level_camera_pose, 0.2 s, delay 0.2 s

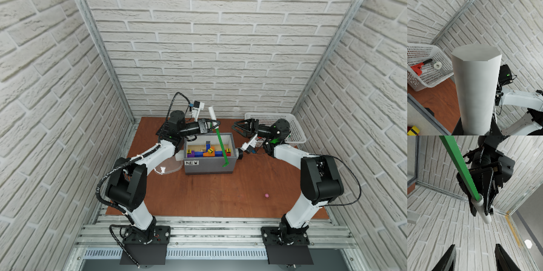R 157 536 523, -98 -12 16, 4 -90 -43, 46. L 67 523 523, 96 -2 27, 17 -74 -65, 20. Camera 865, 1 76 65, 100 -2 0
R539634381402488516504410457046 L517631381596498527517426435020

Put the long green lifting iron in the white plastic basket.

R532638381402490516503410456044 L524642371600501509505413451006
